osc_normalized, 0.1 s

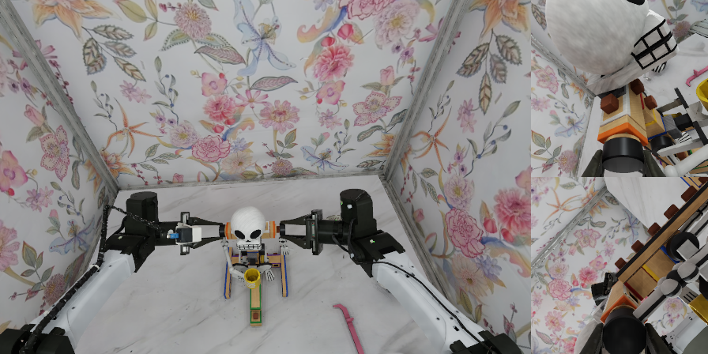R 326 -87 274, 31 91 -28, -72 4 -69, 31. L 334 82 274, 9 -98 -17, -80 3 -59, 32. Camera -60 -28 866, 70 -3 -72, -6 -100 -2

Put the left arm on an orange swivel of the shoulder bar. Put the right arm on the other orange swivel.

[0.003, -0.004, 0.001, 0.008, -0.002, -0.004, 1.00, 0.003, 0.003, -0.001, 0.000, 0.000, 0.000, 1.00]
